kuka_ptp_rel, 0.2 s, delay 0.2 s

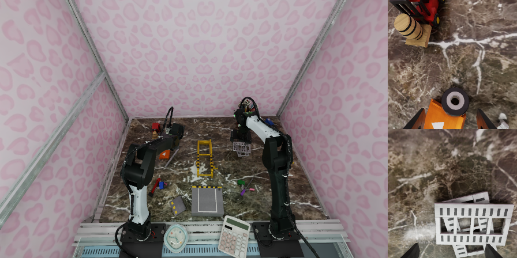R joints 11 133 116 -68 2 22, 466 -213 57, 9 -1 -100, -19 -98 -1, 73. L joints -19 115 77 -27 -29 -22, 457 231 58, 50 34 -80, 24 -94 -25, 56. Camera -122 59 876, 65 1 -76, -1 -100 -2

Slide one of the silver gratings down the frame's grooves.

R: PTP_REL {A1 0.07, A2 0.01, A3 -0.07, A4 -0.09, A5 -0.02, A6 0.06}
R: GRIP(72.5)
L: PTP_REL {A1 0.04, A2 -0.13, A3 -0.18, A4 -0.27, A5 0.20, A6 -0.07}
L: GRIP(55.3)
